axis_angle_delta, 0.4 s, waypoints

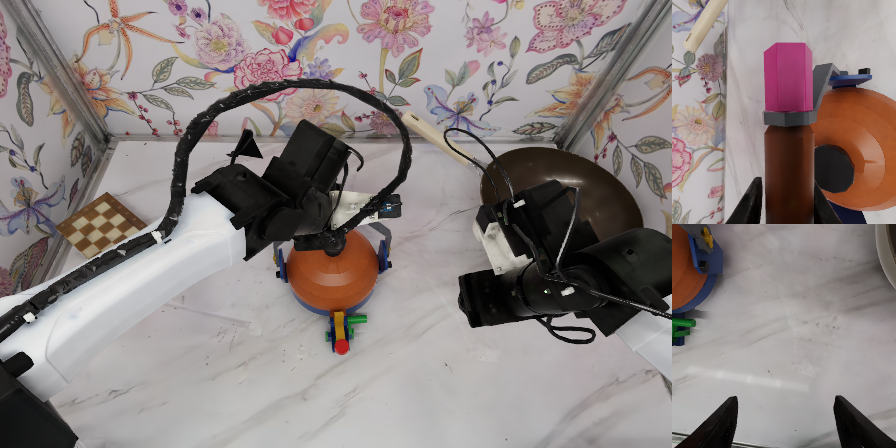R 248 -215 180, 34 6 -94, 18 -98 0, 70. L 379 3 202, 55 -32 -77, -82 -8 -56, 32. Camera 8 8 696, 58 -1 -81, 0 -100 1

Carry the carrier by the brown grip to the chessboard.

right position: 0.0 0.0 0.0; rotation: 0.64 -0.25 0.73 0.1; gripper: 7.1
left position: 0.4 0.0 0.4; rotation: -0.42 -0.72 0.55 1.1; gripper: 0.0
